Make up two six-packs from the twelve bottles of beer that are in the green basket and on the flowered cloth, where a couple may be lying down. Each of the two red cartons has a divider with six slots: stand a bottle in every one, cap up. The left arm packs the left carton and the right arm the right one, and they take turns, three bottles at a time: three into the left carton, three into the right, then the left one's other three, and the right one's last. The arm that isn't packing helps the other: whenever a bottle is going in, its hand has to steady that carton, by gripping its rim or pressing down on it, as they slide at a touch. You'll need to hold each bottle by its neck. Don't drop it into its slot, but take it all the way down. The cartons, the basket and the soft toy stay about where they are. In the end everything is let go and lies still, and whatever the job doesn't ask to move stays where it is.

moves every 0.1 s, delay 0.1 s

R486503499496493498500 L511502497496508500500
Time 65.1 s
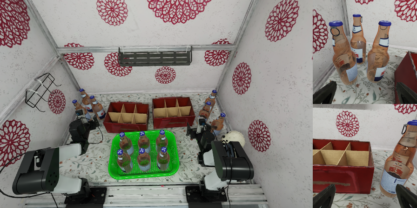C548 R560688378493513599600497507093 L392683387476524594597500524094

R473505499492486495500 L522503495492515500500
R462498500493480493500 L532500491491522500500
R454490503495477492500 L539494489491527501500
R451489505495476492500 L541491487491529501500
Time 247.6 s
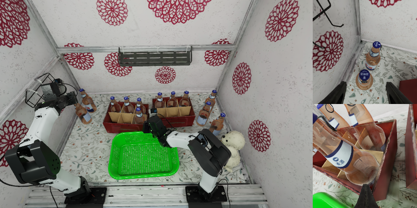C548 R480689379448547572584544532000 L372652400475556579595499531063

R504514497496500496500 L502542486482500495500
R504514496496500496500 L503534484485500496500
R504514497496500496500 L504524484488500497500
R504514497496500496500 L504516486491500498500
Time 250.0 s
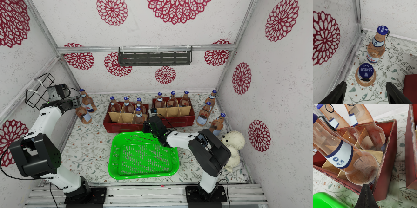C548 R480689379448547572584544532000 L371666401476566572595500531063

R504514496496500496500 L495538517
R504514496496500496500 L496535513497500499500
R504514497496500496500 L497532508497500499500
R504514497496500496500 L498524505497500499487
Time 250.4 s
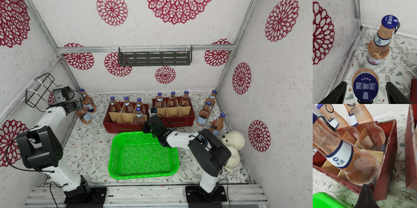C548 R480689379448547572584544532000 L370676406476567570595500531063

R504514496496500496500 L499520502497500499487
R504514496496500496500 L499515500497500499492
R504514497496500496500 L500513500
R504514497496500496500 L500513499
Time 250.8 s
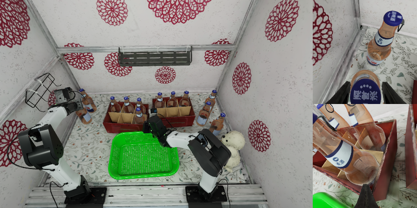C548 R480689379448547572584544532000 L369678407477567570595500531051

R504514497496500496500 L500513499
R504514497496500496500 L500512499498500499460
R504514496496500496500 L500509499498500499460
R504514496496500496500 L500507499499500499460
R504514496496500496500 L501506499499501499461
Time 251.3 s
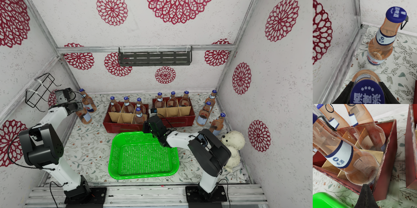C548 R480689379448547572584544532000 L369679408476568569595501532039

R504514497496500496500 L501506499499501499461
R504514496496500496500 L501506498
R504514496496500496500 L498484505505500501490
R504514496496500496500 L496462511512500504490
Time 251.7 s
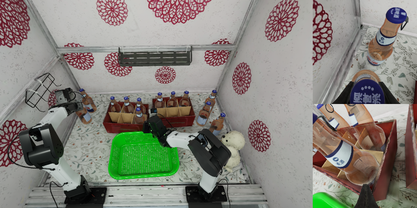C548 R480689379448547572584544532000 L369679408476567570595501532039

R504514496496500496500 L495441514516500505490
R504514496496500496500 L494421517521500507490
R504514496496500496500 L494422516521500507490
R504514497496500496500 L494423517521500507490
R504514496496500496500 L494423518522500507490
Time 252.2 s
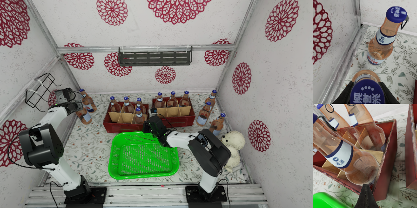C548 R480689379448547572584544532000 L369679407476568569595501532039

R504514496496500496500 L494423518522500507490
R504514496496500496500 L494423518522500507490
R504514496496500496500 L494423518522500507490
R504514496496500496500 L494424518522500507490
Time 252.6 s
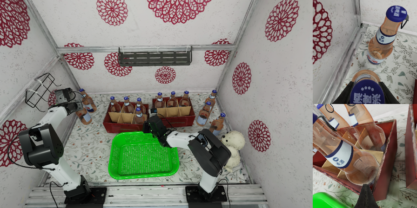C548 R480689379448547572584544532000 L369679407477569569595501532039

R504514496496500496500 L494427518522500507490
R504514496496500496500 L503418505517501505490
R504514496496500496500 L512415491510502503490
R504514496496500496500 L527418478506504501490
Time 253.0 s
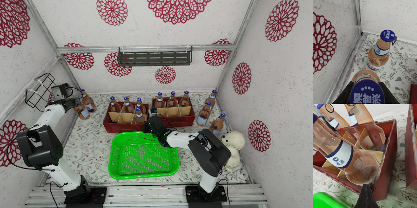C548 R480689379448547572584544532000 L368667409475563573595501532039

R504514497496500496500 L538430468503506500490
R504514496496500496500 L541458471500507500490
R504514496496500496500 L536484478497507499490
R504514497496500496500 L524501488496505498490
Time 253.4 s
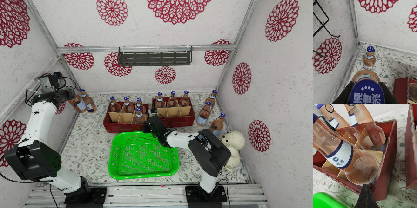C548 R480689379448547572584544532000 L378642400478558579596501527039

R504514497496500496500 L514507495496503498490
R504514496496500496500 L510503498
R504514496496500496500 L510496500501502500490
R504514496496500496500 L511491501504502501490
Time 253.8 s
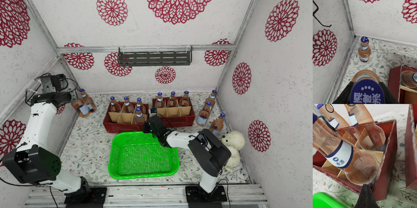C548 R480689379448547572584544532000 L383644395482564575597500523039

R504514496496500496500 L510487501505502501490
R504514496496500496500 L509486501505502501490
R504514497496500496500 L508489502505502500490
R504514497496500496500 L506493504504501500490
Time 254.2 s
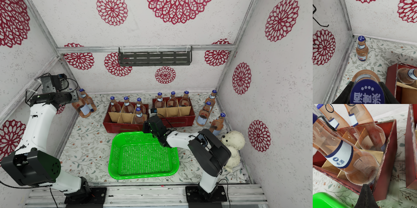C548 R480689379448547572584544532000 L385642393483564575598501521039

R504514496496500496500 L505495506504501500490
R504514496496500496500 L504495507504501501490
R504514496496500496500 L503495507504501500490
R504514497496500496500 L503495507504500500490
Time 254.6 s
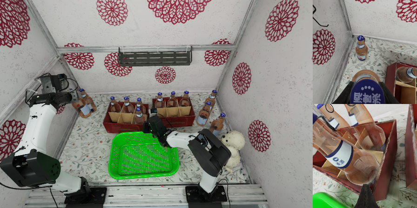C548 R480689379448547572584544532000 L386642393484564575598501521039

R504514497496500496500 L503495507504500500490
R504514496496500496500 L502495507504500500490
R504514496496500496500 L501495507504500500490
R504514496496500496500 L499496506503500500490
R504514497496500496500 L499497505
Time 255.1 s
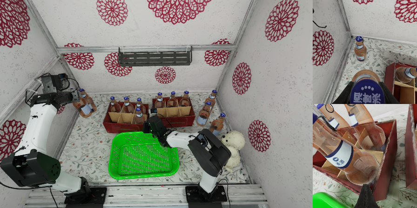C548 R480689379448547572584544532000 L387641393484563576598501520039

R504514497496500496500 L499499504
R504514496496500496500 L499500502
R504514496496500496500 L499501502
R504514496496500496500 L499501502
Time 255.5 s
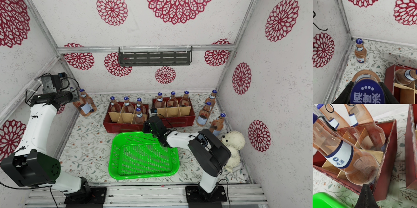C548 R480689379448547572584544532000 L387640394484562577598500520039

R504514497496500496500 L513501499498503500490
R504514497496500496500 L528501496497507500490
R504514496496500496500 L541499495496510500490
R504514496496500496500 L549497492495513499490
R504514496496500496500 L544496489495511499490
R504514496496500496500 L541493487496511500490
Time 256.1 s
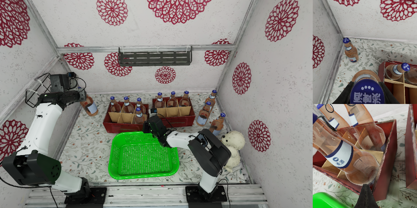C548 R480689379448547572584544532000 L399641395492563577600501509039

R504514497496500496500 L540492487496511500490
R504514496496500496500 L538492486496510500490
R504514496496500496500 L539492486496510501490
R504514496496500496500 L540494487496511501490
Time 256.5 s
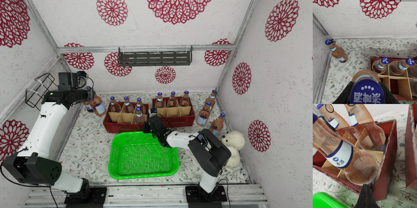C548 R480689379448547572584544532000 L413638393502564577600501497039

R504514497496500496500 L538497487495510501490
R504514496496500496500 L539500489495510501490
R504514496496500496500 L540504492494511501490
R504514496496500496500 L537508495493510502490
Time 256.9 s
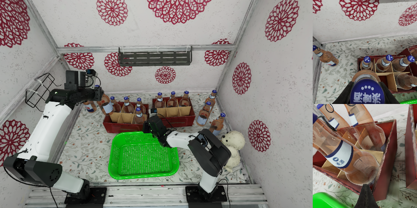C548 R480689379448547572584544532000 L427634391512563577599501485039

R504514496496500496500 L539512499493510502490
R504514496496500496500 L539516502492510503490
R504514496496500496500 L538518502492510503490
R504514496496500496500 L526518501492507503490
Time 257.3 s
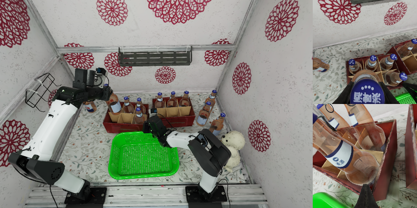C548 R480689379448547572584544532000 L440632390520563575596501473039

R504514496496500496500 L520518500493505503490
R504514496496500496500 L517518500493504503490
R504514496496500496500 L517518500493504503490
R504514496496500496500 L516519501493504503490
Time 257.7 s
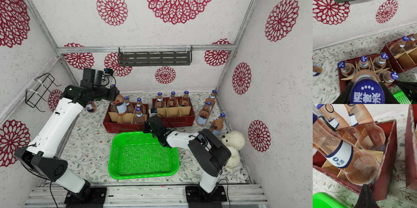C548 R480689379448547572584544532000 L447633390525564572594501467039

R504514496496500496500 L511518501494503503490
R504514496496500496500 L506519502495501503490
R504514496496500496500 L502520502496501502490
R504514497496500496500 L502521503496500502490
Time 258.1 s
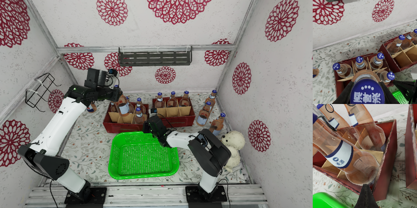C548 R480689379448547572584544532000 L451634390527565571593501464039

R504514496496500496500 L501524502495500502490
R504514496496500496500 L500524500495500503490
R504514497496500496500 L500524498495500503490
R504514496496500496500 L500521498495500502490
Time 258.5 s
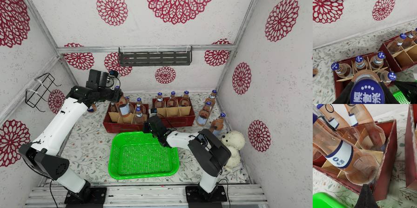C548 R480689379448547572584544532000 L451637391526566570593501464039

R504514497496500496500 L499516498496500502490
R504514496496500496500 L500511497497500502490
R504514496496500496500 L500511497497500502490
R504514496496500496500 L499511497497500502490
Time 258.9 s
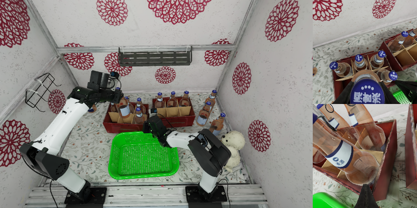C548 R480689379448547572584544532000 L451639391526567570593501464039

R504514496496500496500 L499511497497500502490
R504514497496500496500 L498510497497500502490
R504514496496500496500 L498508497497500502490
R504514496496500496500 L499504498
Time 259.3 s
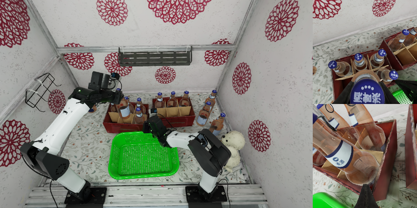C548 R480689379448547572584544532000 L451641391526568569593501464039

R504514496496500496500 L499503498
R504514497496500496500 L499503498
R504514496496500496500 L499503498
R504514496496500496500 L499503498
R504514496496500496500 L499502499
R504514497496500496500
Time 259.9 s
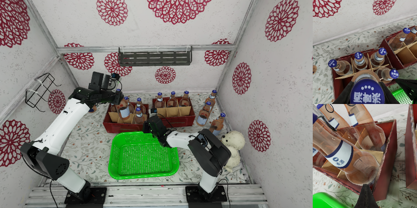C548 R480689379448547572584544532000 L451642390525569568593501464039

R504514497496500496500
R504514497496500496500
R504514496496500496500
R504514496496500496500 L500498501
R504514496496500496500 L501499504502500499490
R504514496496500496500 L502500506
R504514497496500496500 L502502507503500499490
R504514497496500496500 L502503508503500498490
R504514496496500496500 L502507509503500498490
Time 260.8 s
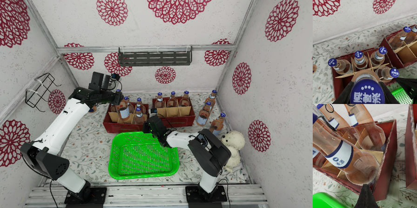C548 R480689379448547572584544532000 L451642390525570567593501464039

R504514496496500496500 L502511508
R504514496496500496500 L502514505
R504514496496500496500 L502514504
R504514496496500496500 L501512503503501499490
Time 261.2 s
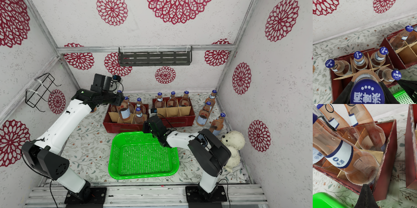C548 R480689379448547572584544532000 L451646391525570567593501464039

R504514496496500496500 L501507502504501498490
R504514497496500496500 L501502502504501498490
R504514496496500496500 L500497500505501498490
R504514496496500496500 L500496499505501498490
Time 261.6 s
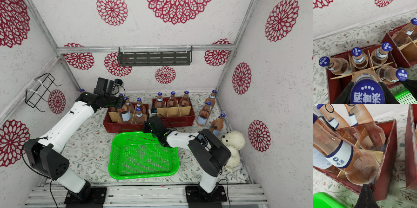C548 R480689379448547572584544532000 L452653392524572566593501464039

R504514496496500496500 L500498498504501498490
R504514496496500496500 L499498497503500498490
R504514496496500496500 L499496497503500498490
R504514497496500496500 L499494498504500498490
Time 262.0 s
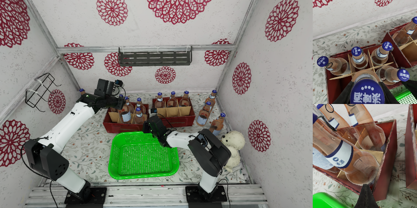C548 R480689379448547572584544532000 L452654392524571566593501464039

R504514497496500496500 L499492498504500498490
R504514496496500496500 L499491498504500498490
R504514496496500496500 L499491498504500498490
R504514496496500496500 L499492498503500498490
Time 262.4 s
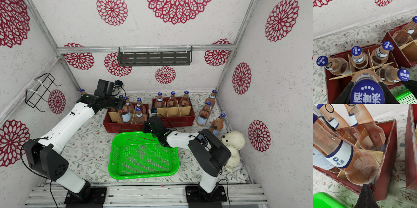C548 R480689379448547572584544532000 L451654391524571566593501464039

R504514496496500496500 L500494500
R504514497496500496500 L501498501
R504514497496500496500 L501501501
R504514496496500496500 L501502501
